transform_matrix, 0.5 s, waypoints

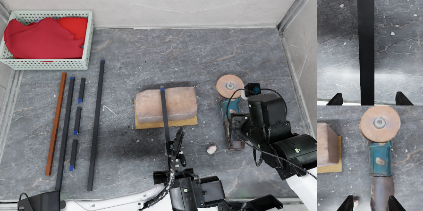R 267 -256 169, 56 0 -83, 0 -100 0, 44. L 115 -56 88, 33 3 -94, 7 -100 0, 65. Camera 71 -14 781, 37 -1 -93, -2 -100 0
right matrix: 0.830 0.003 0.557 0.267 0.002 -1.000 0.002 -0.256 0.557 -0.001 -0.830 0.169; gripper: 0.044
left matrix: 0.942 0.075 0.327 0.115 0.070 -0.997 0.026 -0.056 0.328 -0.002 -0.945 0.088; gripper: 0.065

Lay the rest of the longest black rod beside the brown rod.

right matrix: 0.831 0.003 0.557 0.267 0.002 -1.000 0.003 -0.256 0.557 -0.001 -0.831 0.169
left matrix: 0.941 0.075 0.329 0.116 0.071 -0.997 0.024 -0.056 0.330 0.001 -0.944 0.092; gripper: 0.000
